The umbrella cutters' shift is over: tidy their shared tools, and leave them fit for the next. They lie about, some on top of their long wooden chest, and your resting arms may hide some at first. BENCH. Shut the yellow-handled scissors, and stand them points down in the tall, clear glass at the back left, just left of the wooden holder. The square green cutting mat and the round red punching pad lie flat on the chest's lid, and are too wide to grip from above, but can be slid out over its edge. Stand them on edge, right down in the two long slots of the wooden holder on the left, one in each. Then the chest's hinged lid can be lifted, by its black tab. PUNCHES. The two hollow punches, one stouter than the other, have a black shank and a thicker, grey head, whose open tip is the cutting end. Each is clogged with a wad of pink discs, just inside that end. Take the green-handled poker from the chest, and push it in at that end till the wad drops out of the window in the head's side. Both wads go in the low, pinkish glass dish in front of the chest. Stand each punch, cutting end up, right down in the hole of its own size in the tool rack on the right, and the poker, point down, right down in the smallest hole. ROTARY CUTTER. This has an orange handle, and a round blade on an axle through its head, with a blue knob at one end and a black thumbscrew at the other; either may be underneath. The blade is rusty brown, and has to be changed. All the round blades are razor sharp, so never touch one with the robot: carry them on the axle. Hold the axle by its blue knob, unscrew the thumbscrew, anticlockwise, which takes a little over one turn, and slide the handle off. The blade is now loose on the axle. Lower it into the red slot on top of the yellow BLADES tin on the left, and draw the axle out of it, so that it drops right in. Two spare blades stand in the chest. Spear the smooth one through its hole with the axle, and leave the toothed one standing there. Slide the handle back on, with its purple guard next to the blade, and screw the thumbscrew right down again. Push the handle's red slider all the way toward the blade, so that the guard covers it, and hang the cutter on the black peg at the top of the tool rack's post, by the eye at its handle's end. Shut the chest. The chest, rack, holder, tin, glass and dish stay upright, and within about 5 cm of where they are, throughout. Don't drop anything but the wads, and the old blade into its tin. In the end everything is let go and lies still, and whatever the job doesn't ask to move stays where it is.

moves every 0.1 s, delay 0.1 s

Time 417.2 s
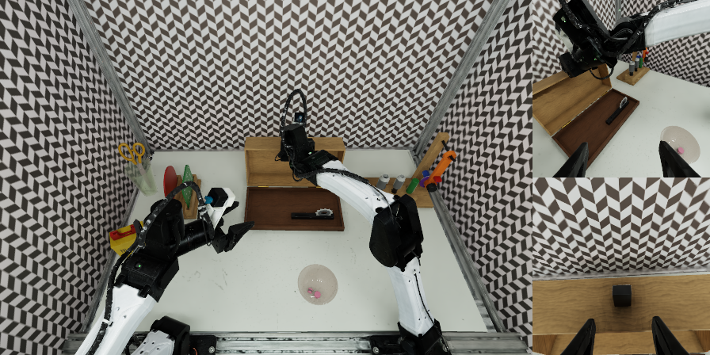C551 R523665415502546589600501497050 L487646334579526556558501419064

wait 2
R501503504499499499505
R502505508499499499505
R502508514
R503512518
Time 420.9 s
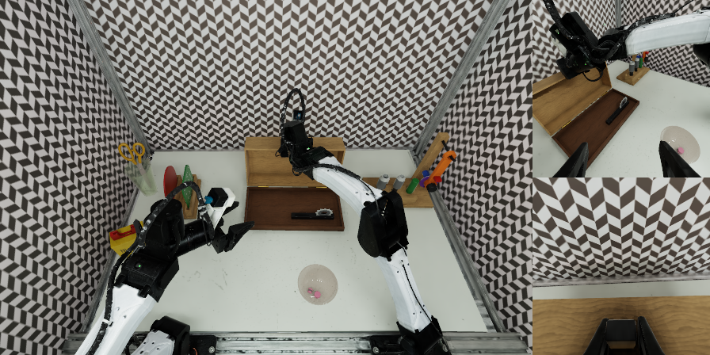C551 R523672426502546589600501498022 L487646334579526556558501419064

R501497500500500500492
R501498500500500500495
R501497500500500500495
R500498499500500500506
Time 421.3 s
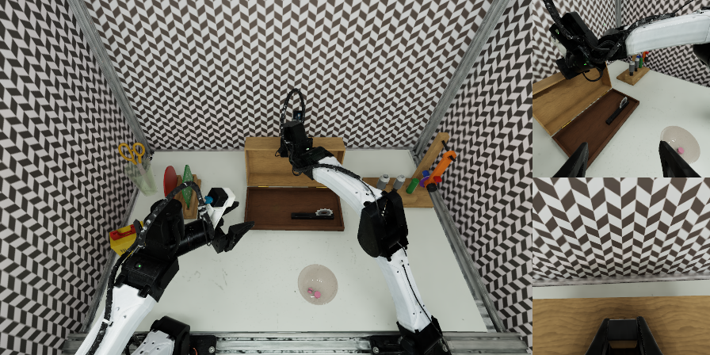C551 R523672426502546589600501498022 L487646334579526556558501419064

R500497499
R500498499
R501498500
R501498500
R500498500
R500498499
R500498499
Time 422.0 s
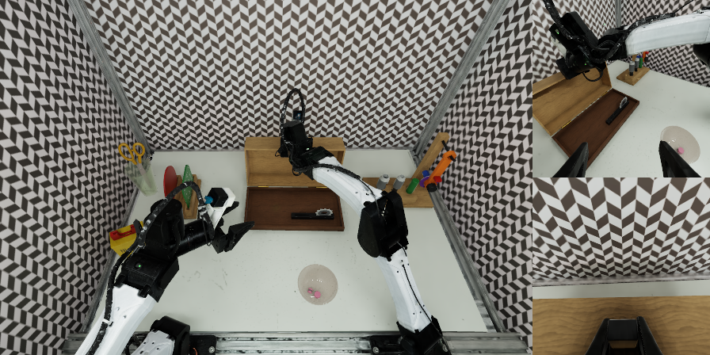C551 R523672425502546589600501498022 L487646334579526556558501419064

R500498500
R500498500
R500498500
R501498500
hold
R499497498
R498495496501500501500
R499493492
R501492488502501501500
R501489479
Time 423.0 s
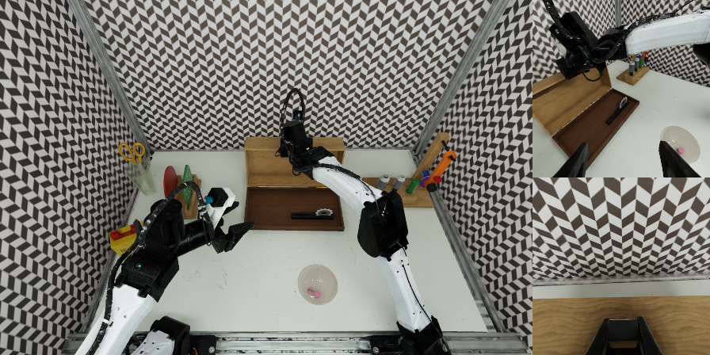C551 R523672425502546589600500498022 L487646334579526556558501419064

R501486472
R501486464500502502500
R501486460
R501488456
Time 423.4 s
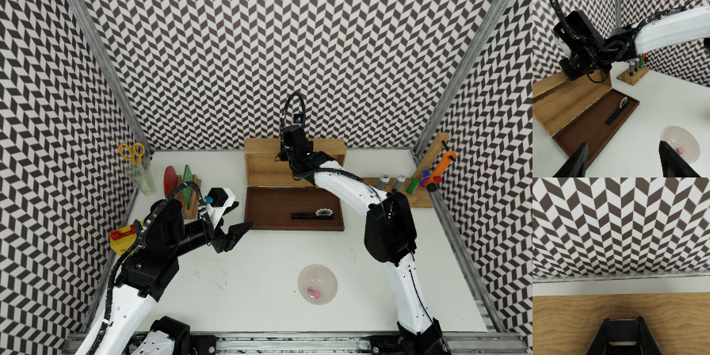C551 R523670417502545589600500498022 L487646334579526556558501419064

R501490455
R501493454501502502500
R501496454501502502500
R501499455501502502500
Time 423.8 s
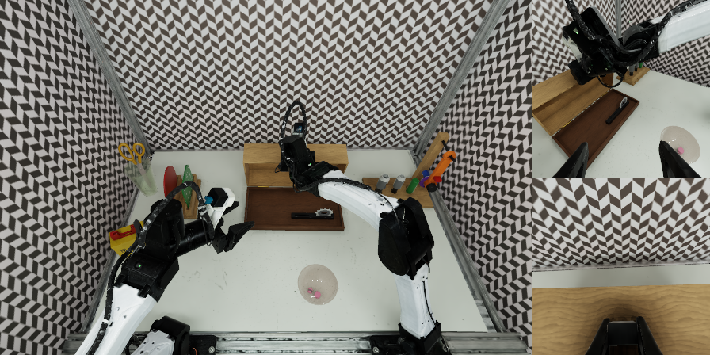C551 R523669405502546589600500497022 L487646334579526556558501419064

R501502455501502502500
R501505456502502503500
R501508457502502503500
R501511459502502503500
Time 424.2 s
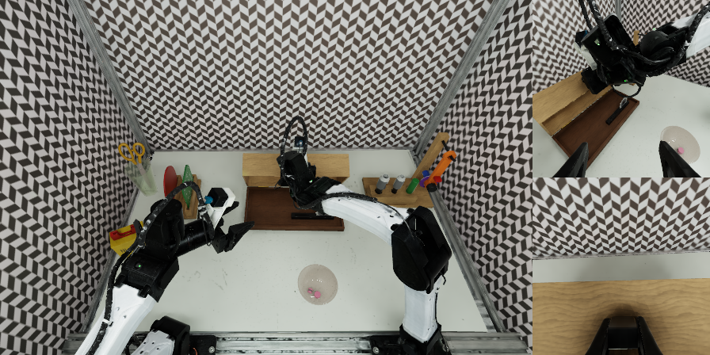C551 R522671394502546589600500497022 L487646334579526556558501419064

R500513460502502503500
R500516461501502503500
R500518462501502504500
R500521464501501503500
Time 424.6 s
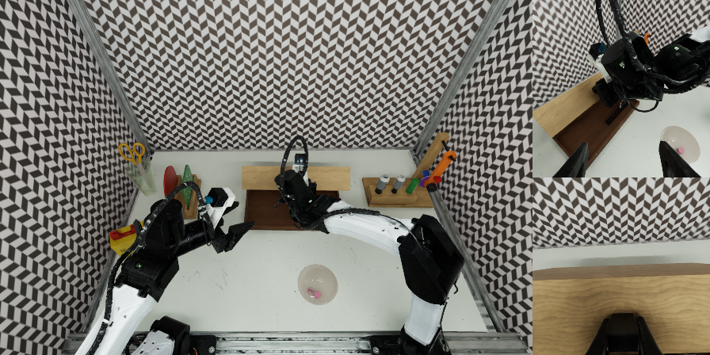C551 R522676383503545589600501497022 L487646334579526556558501419064

R499524465502501503500
R499527467502500503500
R498529468501500503500
R498532471
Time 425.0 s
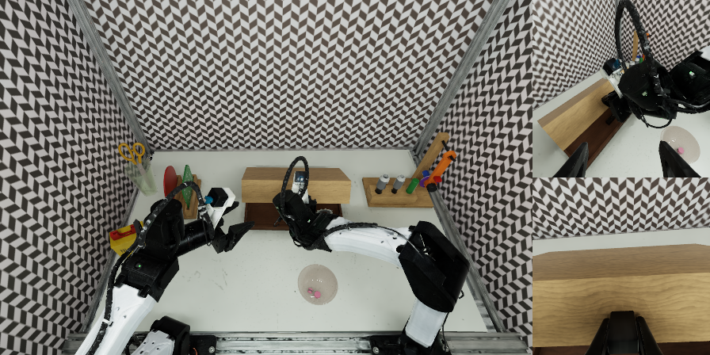C551 R522685373503544590600503496022 L487646334579526556558501419064

R497534473
R498538475
R498542477499499500500
R499544480
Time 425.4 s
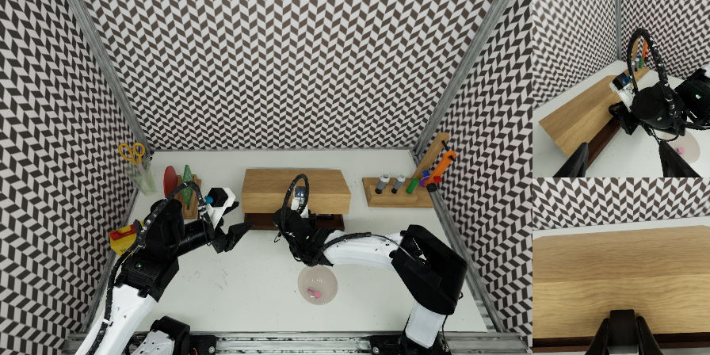C551 R522692367502544590600504496022 L487646334579526556558501419064

R499545482498498499500
R500542484497498498500
R500539487496498498500
R500530490496498499500
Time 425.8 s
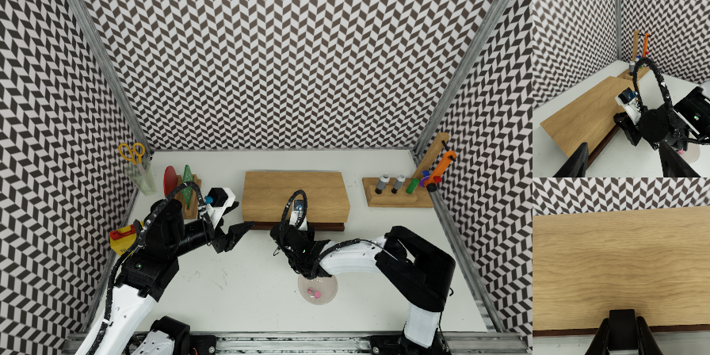C551 R522702363503544590600501496022 L487646334579526556558501419064

R501525492497498500500
R501519494498498500500
R501518494
R501516494497498500500
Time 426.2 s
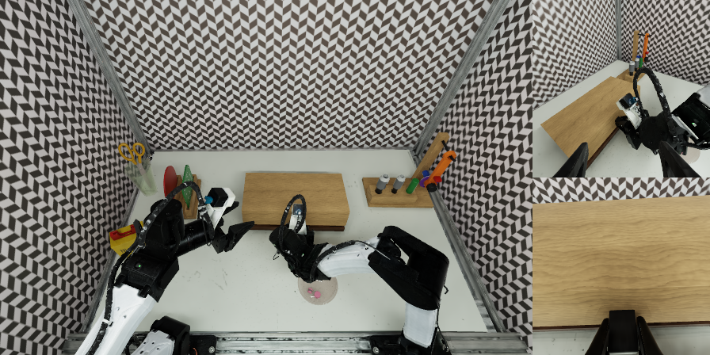C551 R522704362503544590600501496022 L487646334579526556558501419064

R501515495497498500500
R501515495
R501515495
R501513495
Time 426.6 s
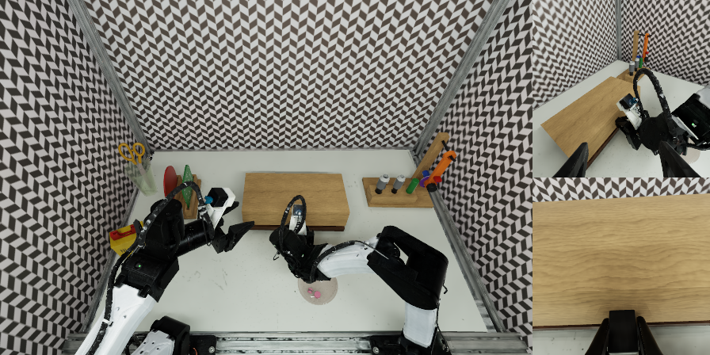C551 R522705362503545589600501497022 L487646334579526556558501419064

R501510496
R501505497
R501502498
R501502498
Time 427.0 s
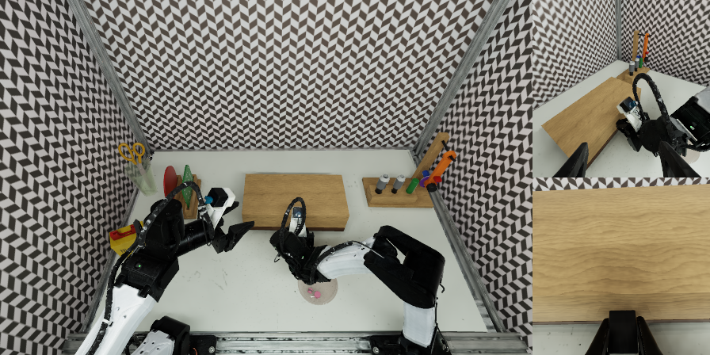C551 R522708361502546589600501498022 L487646334579526556558501419064

R501501498
R501501498
R501501498
R501501498
R501501499
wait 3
R501500499500501500529
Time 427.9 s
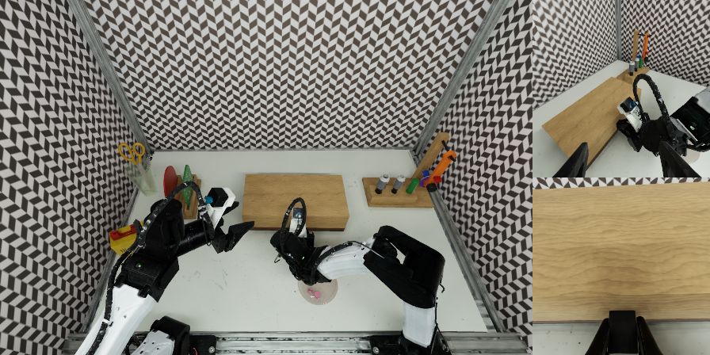C551 R522708361501546589600501498022 L487646334579526556558501419064

R501499499500501500529
R499497501501500499517
R497493503
R496493504
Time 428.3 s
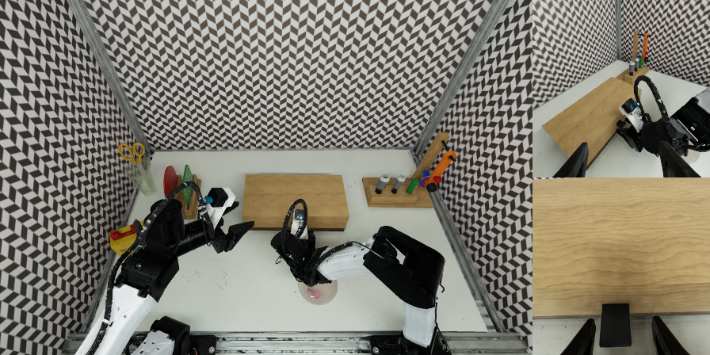C551 R523710360502548588600500497050 L487646334579526556558501419064

R496493504
R496493503
R497493503
R498493503
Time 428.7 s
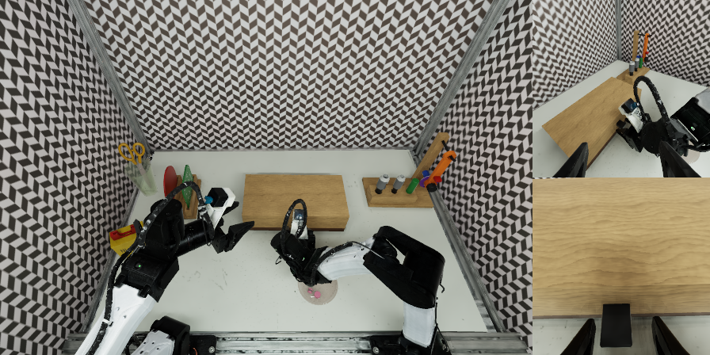C551 R523710360502548588600500498050 L487646334579526556558501419064

R500495502
R502495498501502500500
R503495495
R504493489
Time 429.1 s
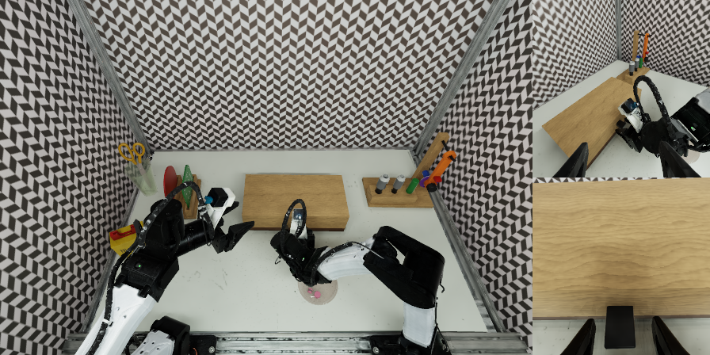C551 R522709360502547588600499498050 L487646334579526556558501419064

R505491484500503500500
R509488479499503499500
R513490475498504497500
R515485473498504496500
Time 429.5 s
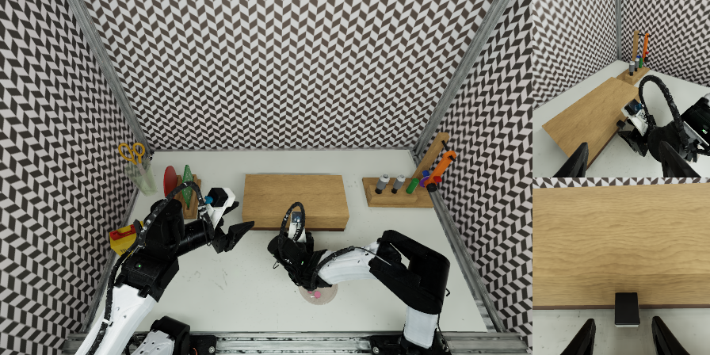C551 R521706356501547588600500499050 L487646334579526556558501419064

R516480472498504495500
R513472474499503497500
R509465478500502499500
R505467485501502501500
